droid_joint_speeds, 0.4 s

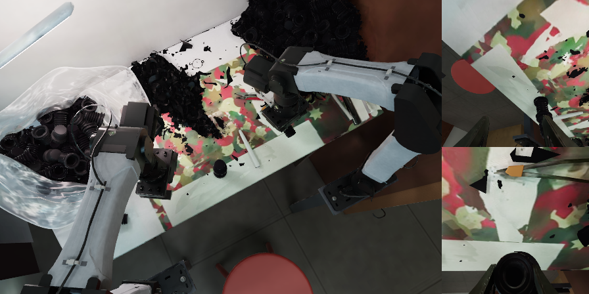R joints 27 101 68 -68 2 17, 235 -196 54, -15 -11 -98, 19 -98 8, 38. L joints -31 93 74 -74 12 -87, 215 144 117, -16 -15 -98, 84 -54 -5, 58. Camera 51 91 798, 26 -13 -96, -45 -89 0

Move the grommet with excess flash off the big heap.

[-0.02, 0.27, 0.13, -0.10, -0.06, -0.11, 0.63, 0.00, 0.00, 0.00, 0.00, 0.00, 0.00, 0.37]
